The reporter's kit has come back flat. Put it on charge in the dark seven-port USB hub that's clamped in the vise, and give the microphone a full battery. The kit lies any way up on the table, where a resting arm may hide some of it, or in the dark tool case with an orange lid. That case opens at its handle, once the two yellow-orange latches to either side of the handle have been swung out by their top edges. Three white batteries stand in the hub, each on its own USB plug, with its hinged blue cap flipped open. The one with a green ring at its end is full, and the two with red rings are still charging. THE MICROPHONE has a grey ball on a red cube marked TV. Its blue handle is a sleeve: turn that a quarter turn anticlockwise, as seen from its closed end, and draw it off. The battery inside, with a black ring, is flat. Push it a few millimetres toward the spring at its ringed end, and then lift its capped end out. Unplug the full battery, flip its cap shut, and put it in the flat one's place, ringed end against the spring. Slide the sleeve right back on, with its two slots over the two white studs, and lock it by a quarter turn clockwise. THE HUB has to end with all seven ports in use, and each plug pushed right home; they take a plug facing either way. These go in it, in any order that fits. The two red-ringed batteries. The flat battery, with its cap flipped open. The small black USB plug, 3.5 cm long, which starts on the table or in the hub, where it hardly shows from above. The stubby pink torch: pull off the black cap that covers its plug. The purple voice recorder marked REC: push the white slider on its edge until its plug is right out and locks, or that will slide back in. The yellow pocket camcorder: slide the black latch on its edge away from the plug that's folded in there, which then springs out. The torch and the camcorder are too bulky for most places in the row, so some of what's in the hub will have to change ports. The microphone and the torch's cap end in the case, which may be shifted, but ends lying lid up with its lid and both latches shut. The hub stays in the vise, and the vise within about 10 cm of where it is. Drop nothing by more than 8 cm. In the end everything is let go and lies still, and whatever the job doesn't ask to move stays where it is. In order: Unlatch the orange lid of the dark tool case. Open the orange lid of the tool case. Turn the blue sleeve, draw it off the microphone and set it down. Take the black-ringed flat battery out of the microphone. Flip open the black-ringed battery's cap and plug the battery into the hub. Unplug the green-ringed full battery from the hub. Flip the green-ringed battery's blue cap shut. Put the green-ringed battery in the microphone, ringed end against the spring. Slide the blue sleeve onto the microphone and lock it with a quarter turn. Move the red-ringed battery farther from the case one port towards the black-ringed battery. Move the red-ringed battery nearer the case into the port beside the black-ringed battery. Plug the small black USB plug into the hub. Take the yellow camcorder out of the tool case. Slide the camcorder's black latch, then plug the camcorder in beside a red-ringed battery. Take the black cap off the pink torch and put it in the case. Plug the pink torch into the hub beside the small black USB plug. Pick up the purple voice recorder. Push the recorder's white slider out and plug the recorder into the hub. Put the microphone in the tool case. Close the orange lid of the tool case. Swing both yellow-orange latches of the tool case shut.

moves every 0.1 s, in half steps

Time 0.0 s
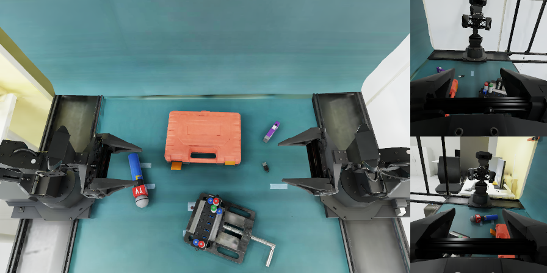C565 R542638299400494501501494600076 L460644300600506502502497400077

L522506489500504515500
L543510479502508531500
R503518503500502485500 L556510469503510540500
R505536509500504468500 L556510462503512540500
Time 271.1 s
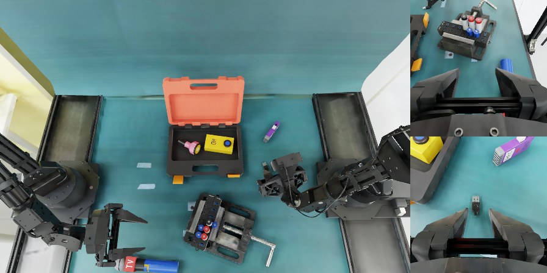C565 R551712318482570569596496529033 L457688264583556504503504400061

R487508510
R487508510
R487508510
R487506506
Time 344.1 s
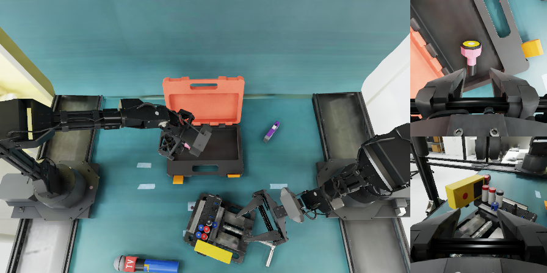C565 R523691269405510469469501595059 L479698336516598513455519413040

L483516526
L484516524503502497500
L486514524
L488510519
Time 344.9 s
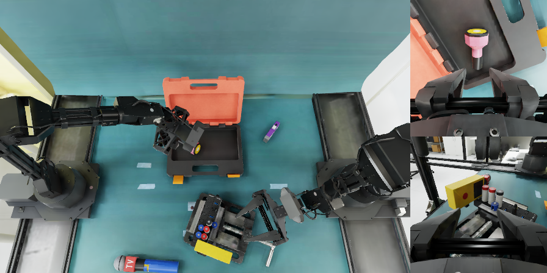C565 R523691269405510469469501595059 L475703343518597515454522414040

L491508511
L494506509
L497504503
hold
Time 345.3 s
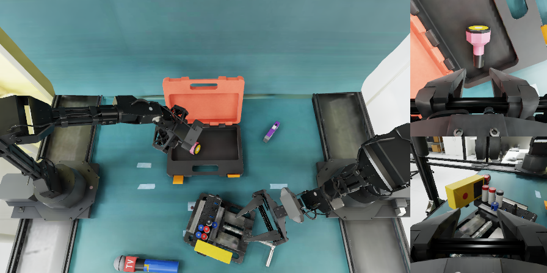C565 R523691269405510469469501595059 L475704344518597515454522414040

L498504499
hold
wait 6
L503522503501500498500
L507536503
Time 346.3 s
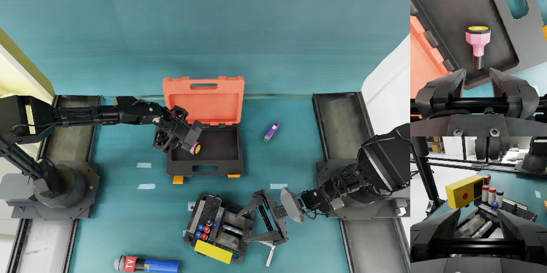C565 R523691269405510469469501595059 L475706344519597515454522414040

L507542503500502500500
L506528502
L504524501
L503522503
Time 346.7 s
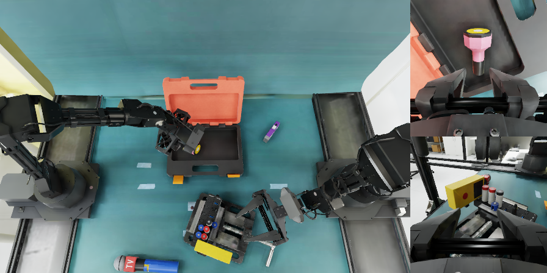C565 R523691269405510469469501595059 L476711345519597515453522414040

L504522501
L502520501
L504518501
L504516501
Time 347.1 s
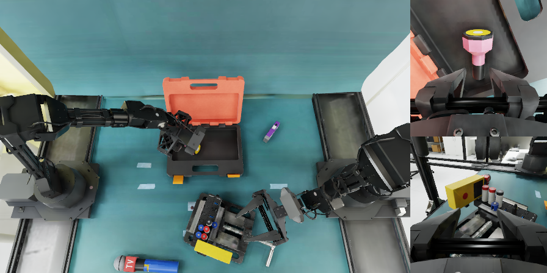C565 R523691269405510469469501595059 L477714345519597515453522414040

L504516501
L504512501
L502506501
hold
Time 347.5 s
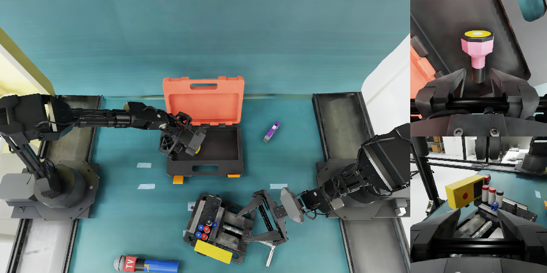C565 R523691269405510469469501595059 L477716345519597515453522414040

hold
hold
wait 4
L500500500500502500460
L500500500500500500460
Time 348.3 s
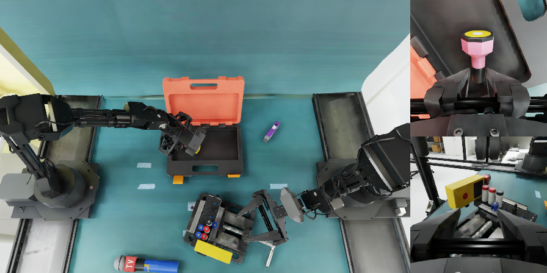C565 R523691269405510469469501595059 L477716345519597515453522415023

L500498500500500500474
L501498498501500498479
L500498500501500498479
L500500500500500500479
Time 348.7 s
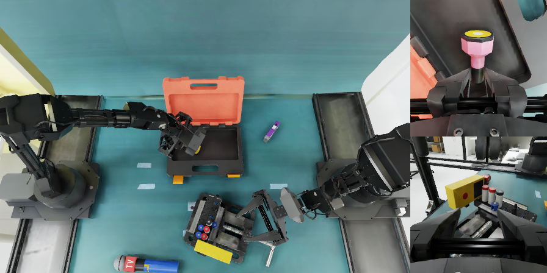C565 R523691269405510469469501595059 L477716345519597515453522415021

hold
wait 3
R478496521512508498505 L500472500
R460492544525514497505 L500444500
R455486549524514499500 L504436501
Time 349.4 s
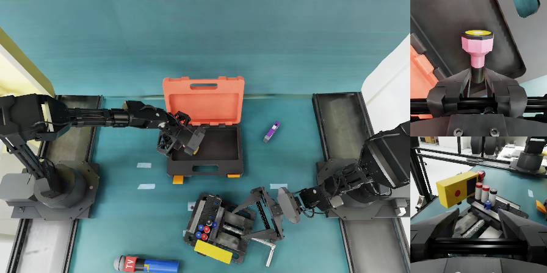C565 R520692273405515474473493596063 L475713345517598514452520414021

R452476554523514501500 L514422493500494494490
R454470559526514500500 L515416480499490493490
R458470556523514501500 L518420477499492491490
R462470558522514498500 L518432455496488490490
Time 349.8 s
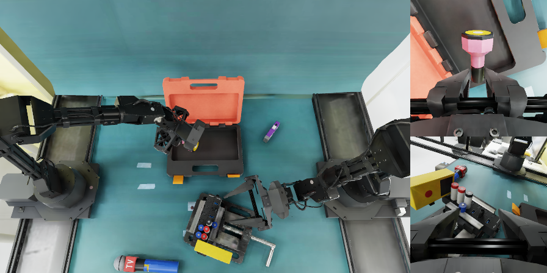C565 R514690282403520485480477595063 L476703342517598513458519411021

R462468558524512499500 L517440438491480490490
R461464564524512499500 L515444426489478489490
R459464570525514497500 L508454421489478491490
R456462573526514495500 L502466419486476492490
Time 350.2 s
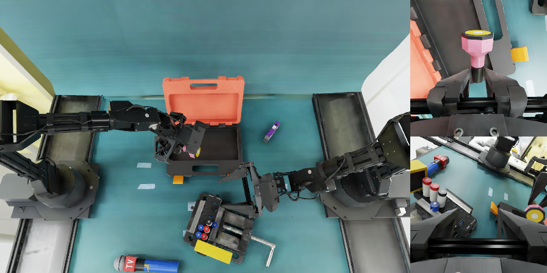C565 R508686293403526496486462591063 L477695330520598509473515405021

R458464567524512495500 L498474424486476492490
R469468546513508499500 L499482450491486494490
R468472537510506502500 L497486460493490495490
R465476533510506502500 L497486464495490496490
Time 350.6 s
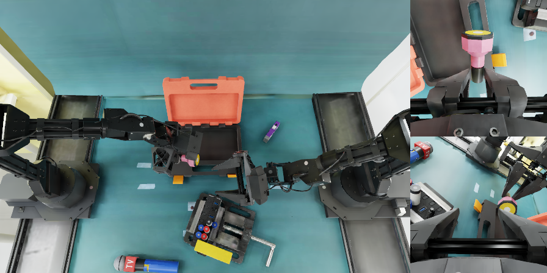C565 R504684301404529503489453587063 L476693321521598505484509402021

R464478535509506499500 L495486464494490498490
R468484530507506499500 L499488465494492498490
R472486526506504500500 L499490471494494498490
R477488521504504500500 L498490478497494497490
